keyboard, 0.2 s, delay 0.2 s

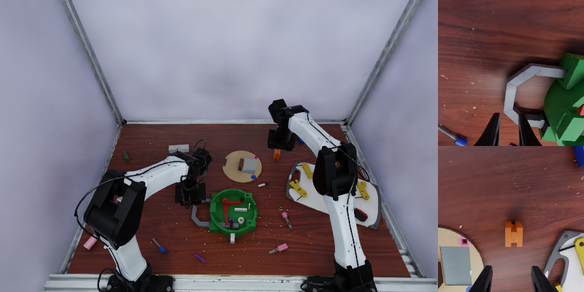R 232 774 657, 5 97 25, 97 0 -22, 39. L -108 799 418, 0 100 1, 100 0 8, 22. Camera 862, -1 75 66, 100 2 0

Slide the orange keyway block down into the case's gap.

R> d1 f1 s1 L> x1
